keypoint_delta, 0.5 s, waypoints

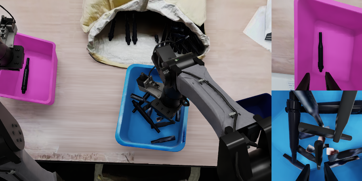R 93 755 233, -6 99 -11, 64 13 76, 26. L -378 698 368, -14 96 23, 99 14 2, 29. Camera 812, 0 93 37, 100 0 0

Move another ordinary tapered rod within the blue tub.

R498508500494500498500501505 L500500500504500500495499500
